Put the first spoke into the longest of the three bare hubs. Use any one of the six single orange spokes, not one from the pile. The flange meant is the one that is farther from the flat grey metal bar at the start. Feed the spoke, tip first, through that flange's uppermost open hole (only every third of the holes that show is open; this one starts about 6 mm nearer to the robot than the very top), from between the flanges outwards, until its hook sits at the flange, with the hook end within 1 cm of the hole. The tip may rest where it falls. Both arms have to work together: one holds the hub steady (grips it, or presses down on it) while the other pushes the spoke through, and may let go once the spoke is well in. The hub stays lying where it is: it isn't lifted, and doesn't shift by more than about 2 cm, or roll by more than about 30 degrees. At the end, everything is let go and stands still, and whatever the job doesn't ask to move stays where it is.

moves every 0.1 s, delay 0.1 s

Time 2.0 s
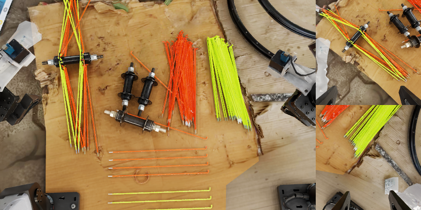C571 R574652305488597521562491578055 L432647312529582549571515432086

R475520490498484495493 L524508498508522499500
R478517491498486495500 L522507497506520499500
R476519490497485495493 L522508496506521499500
R474520491497484495493 L524508496507522499500
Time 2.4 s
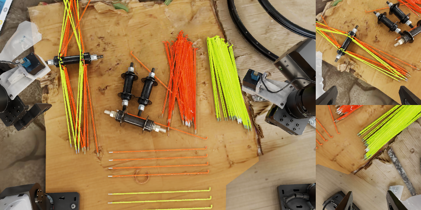C571 R567657301490598516549491587045 L437650311536581546558519421086

R478517491498486496500 L521508496506519499500
R476519489497484495494 L523509495506521499495
R474520488497483495494 L523508496507522499495
R476518489497485496500 L522507496506520498500
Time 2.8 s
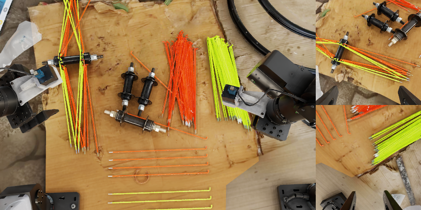C571 R558664297493599510533492594036 L442655310542581542542523412081

R475519489497484496493 L522510495505521498500
R473520488496483496493 L523511495505522498500
R477517489497485496500 L521510495504519498500
R474519489496484496493 L522511494504520498500
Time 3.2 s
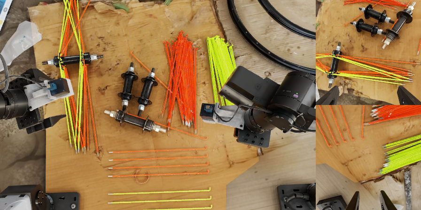C571 R551671293498600505516495599030 L447660309548580536524527407081

R471518489497483497493 L523511494505521498500
R472515489497484498500 L521510494503519497500
R477523491497487499500 L520510494503519497495
R484529494498491500500 L520509495503518497495
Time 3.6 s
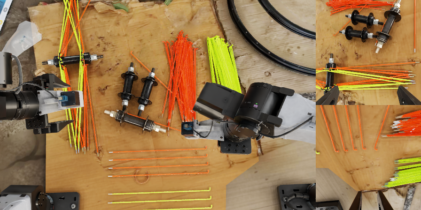C571 R543678290502600503501497600023 L452664308552580530507531405079

R486537495497492500500 L522511493503520498500
R492530494497494499500 L526516492504523498500
R494517496498496500500 L528520492504524498500
R495504497499498502500 L523515493503519497500
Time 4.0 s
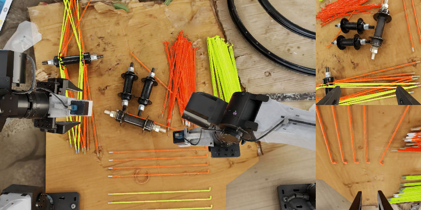C571 R541687290503600502496498600023 L458669306556580521487534407077

R497501496 L521513496502513497500
R500501495 L519510498502509496500
R501501495498498499500 L520512497501507496500
R502501495 L517512497500505497500
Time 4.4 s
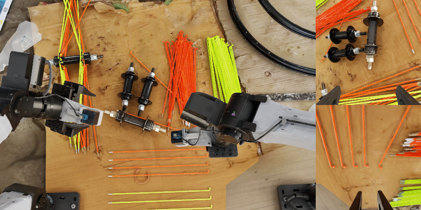C571 R540687290501600502496498600023 L463674306557580517476536410077

R502500496 L514509498499504497500
R502500497 L511507499499502497500
R502500498 L510507499498502497500
R503500499 L509507497497501497500
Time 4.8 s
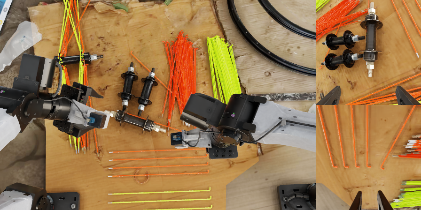C571 R539687289501600501494499600023 L466677307559579516473538412077

R502500499 L510507497497502498500
L509507496497501498500
L507505495497501498500
L504504495497500498500
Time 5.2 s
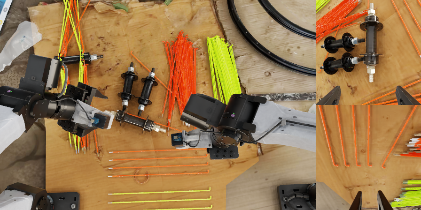C571 R540687289502600501494499600023 L468679307559579515471539412077

L503502495497500498500
L503502495496500498500
L502502494496500498500
L502502494496500498500
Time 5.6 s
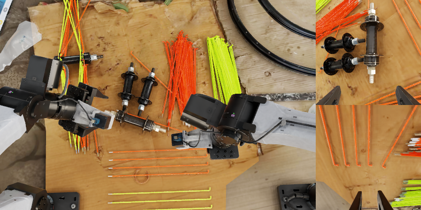C571 R540687289502600501494499600023 L468679307559579516471539412077

L502501494497500498500
L503500495497500498500
L502500496
L502499497
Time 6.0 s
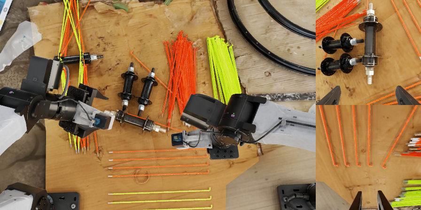C571 R540687289502600501494499600023 L468680307560579515472538412077

L501500497
L501500498
hold
hold
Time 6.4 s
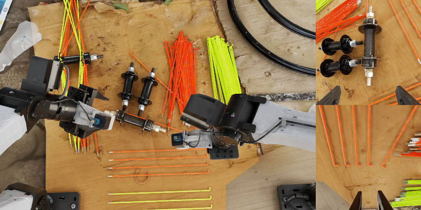C571 R540687289502600501494499600023 L468679306561578513472537411077

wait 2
R496505501 L505506501501501500500
R491510500 L511511501502502500500
R485517500500501501495 L518519503504503499500
R480519500501502502495 L520520507506502499500
R479516502501503503500 L518517511508501499500
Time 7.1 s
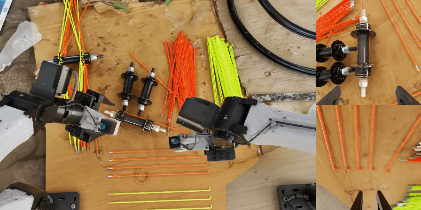C571 R538692287505600500493501600019 L473685303562578509468535412076

R482515503501503504500 L515513516508499499495
R484513504502502504500 L512509518508498500495
R486511503502502504500 L509509518507497500500
R490508502501502503500 L506505515506497501500
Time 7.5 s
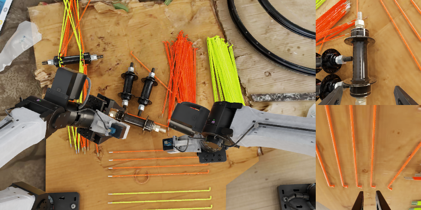C571 R535697287504600500494500600019 L478690304563577509467537413072

R493508502501502503500 L504505514506497501500
R496508502501502502500 L504504513506498501500
R497509502 L504506512505498501500
R500510501 L503506511504498502500
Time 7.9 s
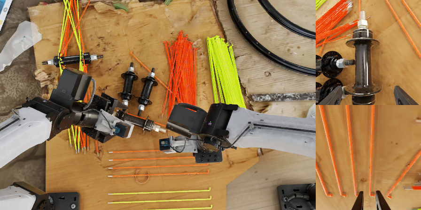C571 R533699288502600501494499600019 L480692305564576511468539414072

R501511500 L502505511504498502495
R501511500 L502505511505498501495
R501509500 L501503510505498501500
R500507500 L500502509504498502500
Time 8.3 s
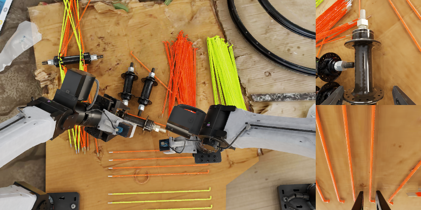C571 R533701288502600501494499600019 L481693305564576511468539414067

R501506500 L499501508504498502500
R502506500 L499501509504498502500
R502506500 L499501509504498502500
R502506500 L498501508504498502500
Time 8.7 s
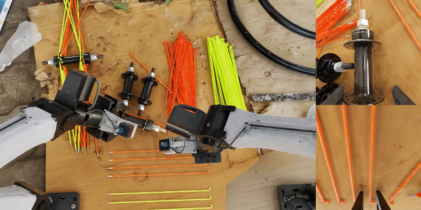C571 R533701288502600501494499600019 L481694306563577512468539414067

R502506500 L499500507503498501500
R502506500 L499499505
R502506500 L499499503
R502506500
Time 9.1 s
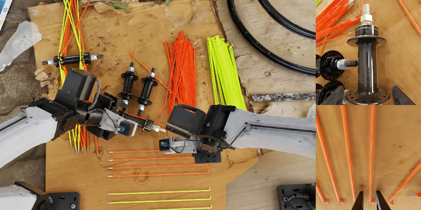C571 R533701288502600501495499600019 L481694307562577514469541414067

R502506500
R502506500
R502506500
R502503500
R502501500
R502501500 L500500499500500500491
R502501500 L501500499500500500491
R502501500 L500500499500500500495
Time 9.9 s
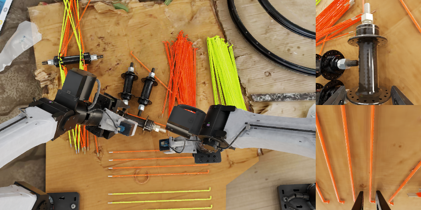C571 R533701288502600501495499600019 L481694307562577515469541414059

R502501500
R502501500
R502501500
R502501500500501500491 L500499501500500500495
R502501500500501500491 L500499501500500500495
R502501500500501500495
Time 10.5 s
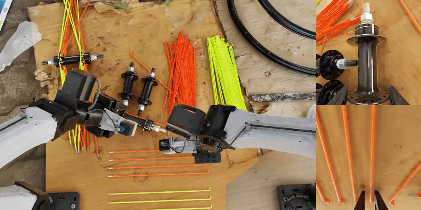C571 R533701288502600500495500600010 L481694307562577515469541414056

R502501501
R502501501
R502501501
R502501501 L501499500500500500495
R502501500 L501499500500500500495
R502501500 L500499500500500500495
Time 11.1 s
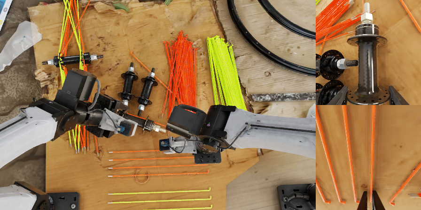C571 R533701287502600500496500600009 L481694307562577515469541414056

R502501500 L500499500500500500505
R502501501
R502501500500500499492 L500500500500500500490
R502501500500500499492
hold
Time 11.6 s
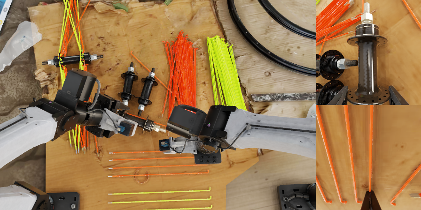C571 R533701287501600500496501600002 L481694307562577515469541414056

R502501501 L500501500
R502501501
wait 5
R502493499
R504486498
R507476494502501500499
R510467490503502500499
R514461481506506501499
R514459475508509503499
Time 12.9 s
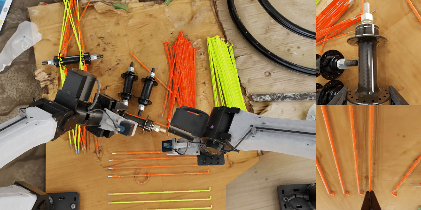C571 R536696285503600503497497600002 L481694307562577515469541414056

R516465470511513502499
R516470469513517501499
R513476470515520501499
R512479472516523500499
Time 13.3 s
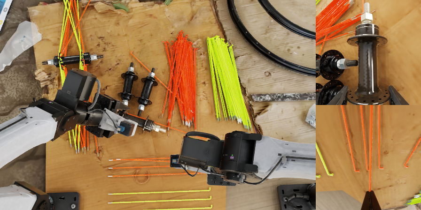C571 R541689274505599514506485599002 L481694307562577515469541414056

R509481476517525500499
R506482480517526499499
R501483484517526499499
R495484486517526498499
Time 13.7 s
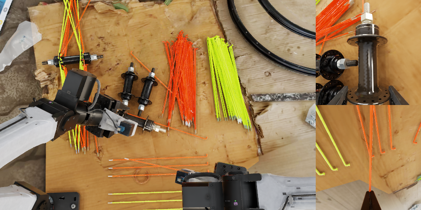C571 R544687265513595529523469592002 L481694307562577515469541414056

R492485490517525497499
R491486493516523495499
R491486498515520495499
R492486500512517495499
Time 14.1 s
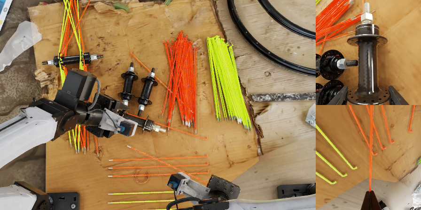C571 R540688260525589538539454580002 L481694307562577515469541414056

R494485501510514496499
R497484501508510497499
R498485503507507497499
R497486504506506496499
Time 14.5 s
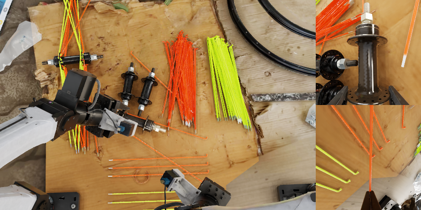C571 R538687260533585541547447571002 L481694307562577515469541414056

R494487505506505496499
R494487505505504496499
R498487504504503497499
R501486503503502498499
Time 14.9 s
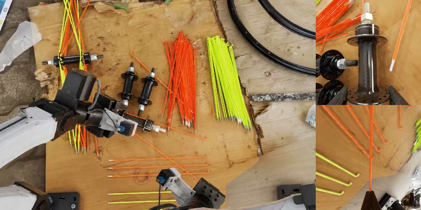C571 R535688261537582543547443568002 L481694307562577515469541414056

R502486503
R501487503
R500487503
R500489503
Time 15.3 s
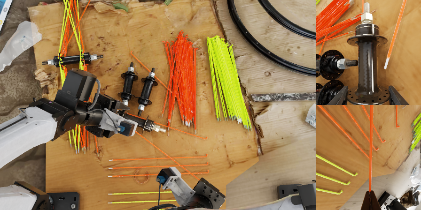C571 R536686261538582543548442566002 L481694307562577515469541414055

R500492502
R501495501
R500497500
hold
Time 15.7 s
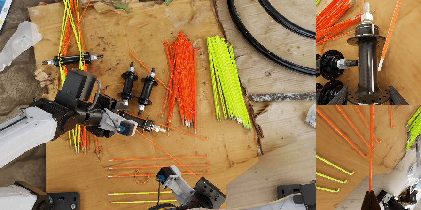C571 R536684261539581544547441566002 L481694307562577515469541414055

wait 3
R497504504
R495507508
R494509510
R494510508
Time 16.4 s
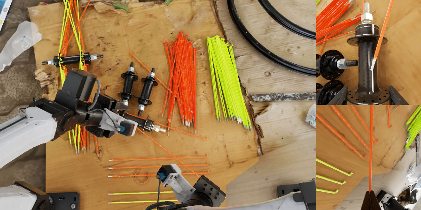C571 R536684263540581544549441564002 L481694307562577515469541414055

R493509505
R492509503499497500499
R491509504
R490508504
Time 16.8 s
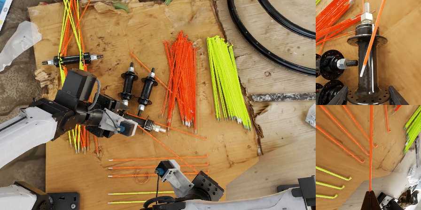C571 R535685265539581544549441565002 L481694307562577515469541414055

R490508505
R490508505
R493508503
R494507502
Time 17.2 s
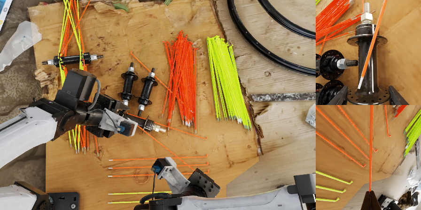C571 R532685266539581544549442565002 L481694307562577515469541414055

R496507500
R496507500
R497507500
R497507500
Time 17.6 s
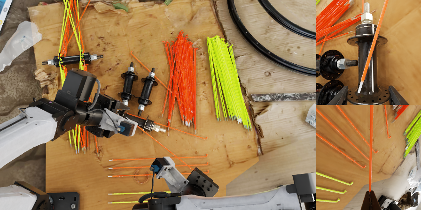C571 R532685266539581544549442565002 L481694307562577515469541414055

R497507500
R497504500
R498502500
hold
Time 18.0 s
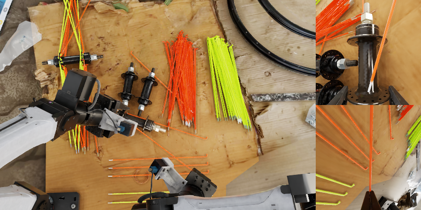C571 R532687266539581544547442566002 L481694307562577515469541414055

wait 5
R501500501
R501500502
R501500502
R500500502
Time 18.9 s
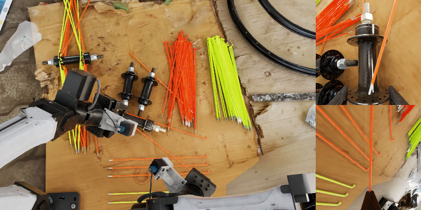C571 R531687267538581544548442566002 L481694307562577515469541414055

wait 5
R499501501
R498501502
R497501502
R496501502
R496501502
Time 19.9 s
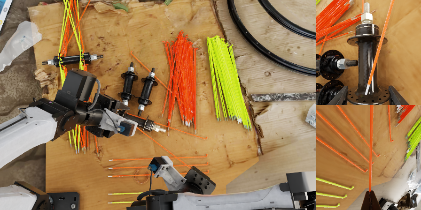C571 R531687267539581544547442566002 L481694307562577515469541414055

R496501502
R497500502
R496500502
R497500502
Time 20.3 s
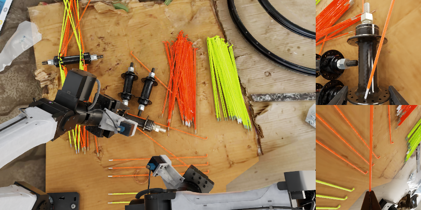C571 R530687268539581544547442566002 L481694307562577515469541414055

R496500502
R496501502
R495501503
R495501503
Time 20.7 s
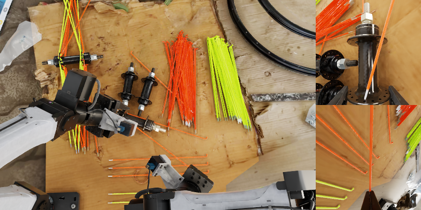C571 R530687268539581544547441566002 L481694307562577515469541414055

R495501503
R495501502
R495502502
R495502502
R495502502
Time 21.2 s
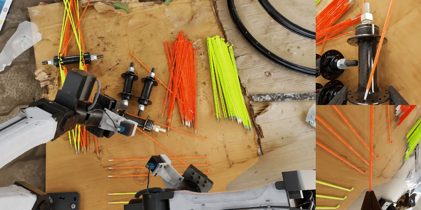C571 R530687268540580544547441566002 L481694307562577515469541414055

R495502502
R495501502
R495501501
R495501501
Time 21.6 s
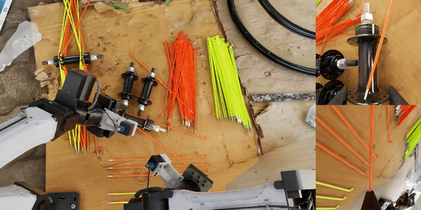C571 R530687269540580544546441566002 L481694307562577515469541414055

R495501501
R495501501
R495501500
R496500500
R496500500
R497500500
R497500500
R497500501
R497500501
R497500501
R497500500
R497500501
R497500500
R497500500
R497500501
R500500499
R503500497
R505499494
R508499492
R508498494
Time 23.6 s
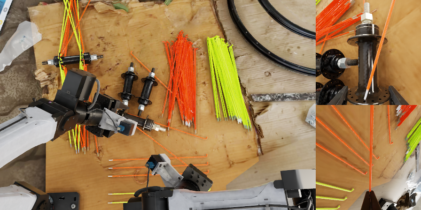C571 R530688268540581543548441565002 L481694308562577515470542414055

R510495493
R512492492
R511492494
R510491496
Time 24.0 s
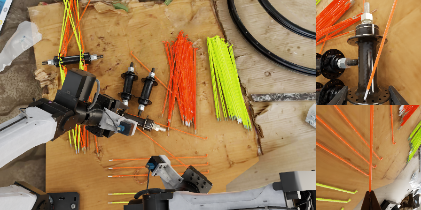C571 R529689268538581544550442565002 L481694308562577515470542414055

R510490497499498497499
R509490498499498497499
R508490498499498497499
R508490498499498497499
R508490498499498497499
R508490498499498497499
R508490498499498498499
R507490498
R507491498
R506494498
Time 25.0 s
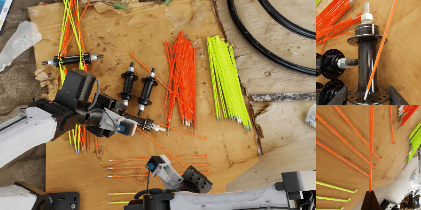C571 R529687268536582544549443566002 L481694308562577515470542414055

R508498498500501497499
R511501497500502495499
R511501497500502495499
R511501497499502495499
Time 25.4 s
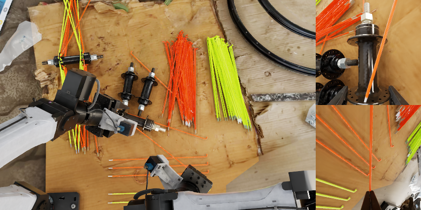C571 R528686268534583545549444566002 L481694308562577515469542415055

R510501497499502495499
R510502498499502495499
R508502499499502496499
R507503499499502497499
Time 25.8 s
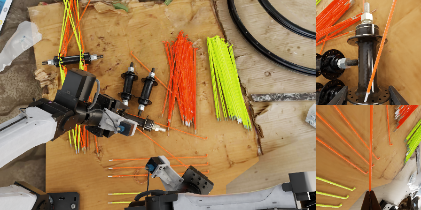C571 R530686268536581545548442566002 L481694308562577515469542415055

R504503499499502498499
R503503498
R501503499
R500503499
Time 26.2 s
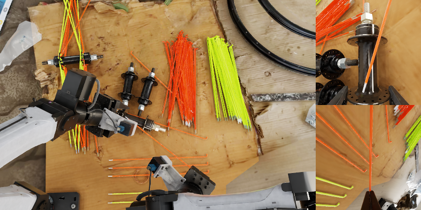C571 R531686267538581545548442566002 L481694308562577515469542415055

R500502500
R500502500
R500502500
hold
